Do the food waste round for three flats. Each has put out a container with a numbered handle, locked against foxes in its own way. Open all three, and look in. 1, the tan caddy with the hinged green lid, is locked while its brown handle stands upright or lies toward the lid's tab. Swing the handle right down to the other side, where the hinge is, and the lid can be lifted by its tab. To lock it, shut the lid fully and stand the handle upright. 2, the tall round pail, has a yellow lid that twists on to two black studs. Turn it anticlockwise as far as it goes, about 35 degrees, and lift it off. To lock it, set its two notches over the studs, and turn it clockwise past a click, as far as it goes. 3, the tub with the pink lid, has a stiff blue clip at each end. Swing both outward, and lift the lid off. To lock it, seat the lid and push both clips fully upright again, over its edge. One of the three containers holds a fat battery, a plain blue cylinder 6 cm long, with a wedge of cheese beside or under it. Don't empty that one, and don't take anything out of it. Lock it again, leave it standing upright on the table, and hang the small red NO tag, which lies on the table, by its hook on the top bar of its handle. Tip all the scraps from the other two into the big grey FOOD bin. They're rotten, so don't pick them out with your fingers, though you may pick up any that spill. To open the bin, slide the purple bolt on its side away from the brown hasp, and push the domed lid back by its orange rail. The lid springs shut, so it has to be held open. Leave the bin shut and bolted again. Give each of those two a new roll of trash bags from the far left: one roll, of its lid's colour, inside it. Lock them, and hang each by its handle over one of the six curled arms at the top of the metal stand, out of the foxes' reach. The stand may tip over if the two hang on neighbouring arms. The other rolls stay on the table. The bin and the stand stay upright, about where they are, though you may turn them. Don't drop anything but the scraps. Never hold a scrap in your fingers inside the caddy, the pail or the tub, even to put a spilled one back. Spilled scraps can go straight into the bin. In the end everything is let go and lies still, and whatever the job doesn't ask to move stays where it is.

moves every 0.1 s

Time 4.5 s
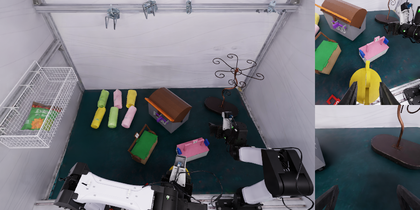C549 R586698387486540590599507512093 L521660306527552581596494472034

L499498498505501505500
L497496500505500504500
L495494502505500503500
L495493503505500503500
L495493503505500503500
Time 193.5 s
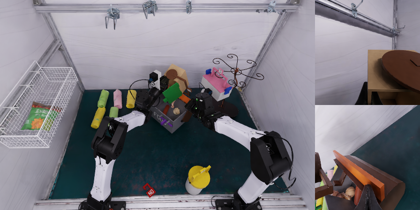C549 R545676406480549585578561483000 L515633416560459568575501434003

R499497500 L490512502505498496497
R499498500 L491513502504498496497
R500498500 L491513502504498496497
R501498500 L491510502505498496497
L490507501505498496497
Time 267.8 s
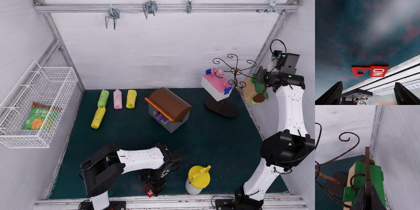C549 R633635414526555580596495472009 L490713304476595479566501425080

R492496509 L506516501501500497500
R492495509 L506516501501500497500
R493499507 L503514500
R493503505500501501492 L501512499500500499500
R497504503 L502508499
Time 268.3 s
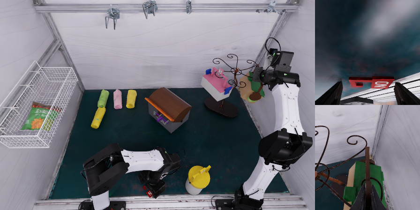C549 R629634416526554580596495472009 L489718304475595479567501425080

R499504502 L504505500
R501502502 L505503500
R501501502 L505503500
R501501502 L505503500
L505503500
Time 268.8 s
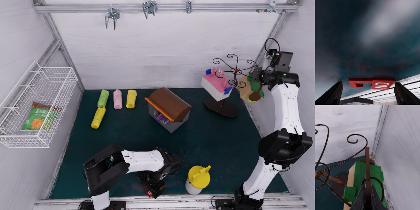C549 R629635416526555580596495472009 L488719304475595480567501425080

R501501502500501500522 L504503501500500498470
R500501502500501500522 L504503501500500498470
R500501501500500500518 L505503501500500498484
R499508498496500501500 L504503503501501498493
R499511496495500502500 L504503503501501498493
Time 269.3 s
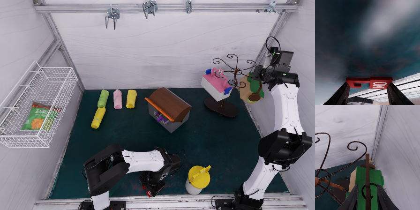C549 R630632418527550582596496471030 L489718303475594479567501426058

R499511496495500502500 L504503503501500498493
R499513496495500502500 L500490501500500500490
R499512497495500501500 L497476499500500502490
R497504489495500501500 L508469503502499497490
R494497480494500502500 L518463507504499493490
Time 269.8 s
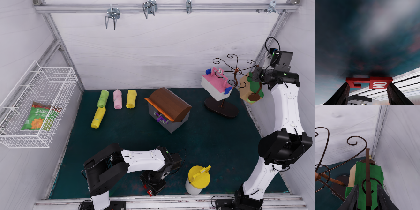C549 R629634416527554580596496471030 L490717304476595479567501426058

R493490478495500501500 L526459509506499489490
R493482478 L530457508507498487490
R493480480 L529459507507498487490
R494478482502500499500 L527457505507498487490
R495473485504500499500 L526455505507498486490
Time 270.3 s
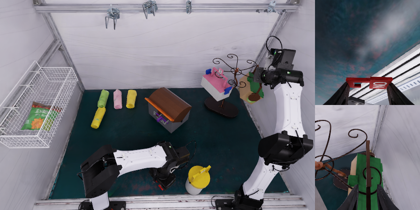C549 R627633411526559576596496471030 L503707308492599487567496426058

R496468487506500498500 L527452505508499485490
R497472489506500498500 L526448505509499483490
R497480491505500499500 L524446504510500482490
R498487493503500499500 L520448504509500483490
R498490494 L519445504511501481490
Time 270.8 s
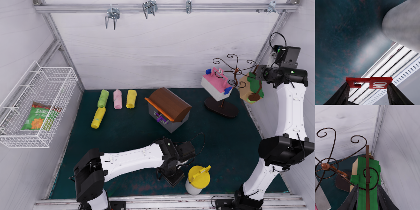C549 R627627409526556578596496471030 L515692310512599497565490425058

R498491495 L519443504513501480490
R498491495 L516448504512501482490
R498491495 L515444504514502479490
R499493496 L514441505515502477490
R500498498 L510450504513501481490
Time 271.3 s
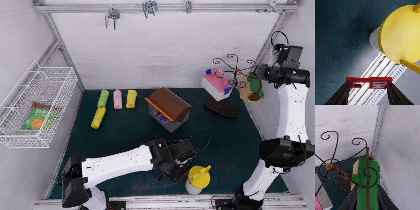C549 R626624407527554580596496471030 L520678309531595508560487421058

R500502501 L509449504515501479490
R501505502 L509449504517502479490
R501503503 L510448504520502476490
R501503503 L509448504521502474490
R501501502 L511453506522502474490
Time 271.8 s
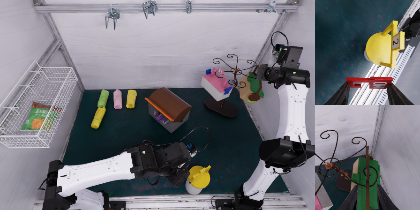C549 R626624407527555579596496471030 L524666308552582522554488417058

R501501502 L514455507523501473490
R501501502 L519457508523500472490
R501501502 L522457507523499471490
R501501502 L525458506523498469490
R500501502 L527458505522497468490
